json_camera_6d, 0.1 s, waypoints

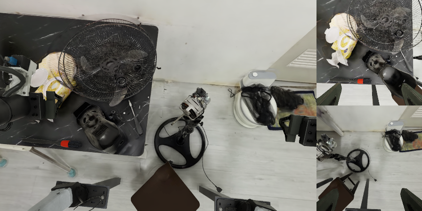R 383 48 518, 1 -18 98, 100 6 0, 92. L -319 -17 530, 4 -21 98, 100 7 -3, 92. Camera 820, 0 -30 -95
{"right": {"position": [0.383, 0.048, 0.518], "rotation": [0.061, -0.981, -0.183, 0.998, 0.063, -0.003], "gripper": 0.092}, "left": {"position": [-0.319, -0.017, 0.530], "rotation": [0.057, -0.976, -0.209, 0.997, 0.065, -0.032], "gripper": 0.092}}

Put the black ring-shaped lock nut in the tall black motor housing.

{"right": {"position": [0.383, 0.048, 0.518], "rotation": [0.061, -0.981, -0.183, 0.998, 0.063, -0.003], "gripper": 0.092}, "left": {"position": [-0.313, -0.036, 0.515], "rotation": [0.057, -0.976, -0.209, 0.997, 0.065, -0.032], "gripper": 0.092}}
